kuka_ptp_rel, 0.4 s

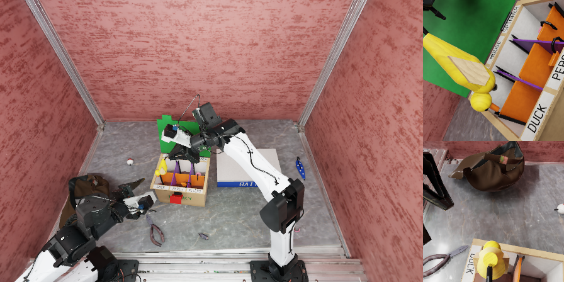R joints 36 109 117 -58 -48 -40, 296 73 307, -9 84 -53, 99 11 -1, 3. L joints -36 27 32 -24 -4 50, 208 163 236, 80 -51 -33, -55 -39 -74, 59. Camera -117 -56 892, 63 0 -77, 0 -100 1

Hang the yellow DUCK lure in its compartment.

R: PTP_REL {A1 1.23, A2 0.70, A3 -2.09, A4 0.97, A5 3.07, A6 -0.49}
R: GRIP(0.0)
L: PTP_REL {A1 -0.07, A2 0.07, A3 0.03, A4 0.25, A5 0.27, A6 0.11}
L: GRIP(60.2)
